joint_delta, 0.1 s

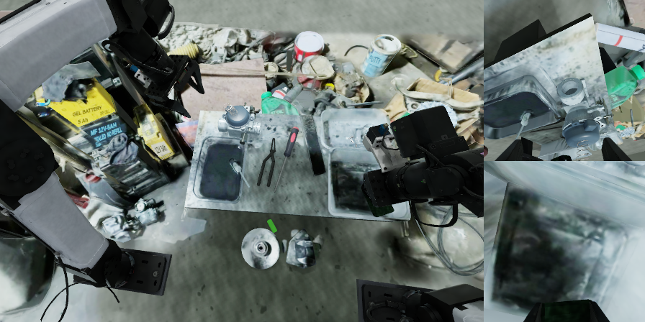R joints 20 76 42 -45 1 0, 231 -232 51, 21 6 -98, 32 -95 1, 37. L joints -9 113 100 -75 22 -78, 371 185 130, -2 -38 -93, 93 -35 12, 65. Camera 57 3 562, 38 11 -92, 12 -99 -7

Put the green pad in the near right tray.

R487542463592487480463 L500500500500500500501
